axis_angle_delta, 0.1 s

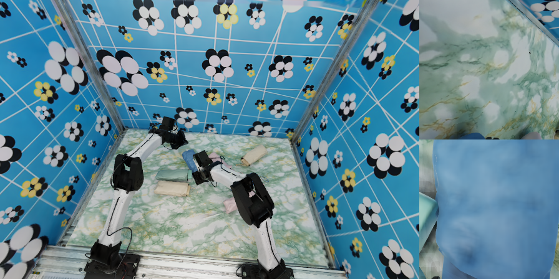R 417 -9 20, 39 24 -89, 54 -84 1, 67. L 605 103 76, 44 -53 -72, 27 -69 67, 0. Camera -75 -69 874, 67 3 -74, 7 -100 2

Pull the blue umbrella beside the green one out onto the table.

right position: 0.8 0.6 0.1; rotation: 0.63 -0.77 0.01 2.0; gripper: 6.7
left position: 0.0 0.0 0.0
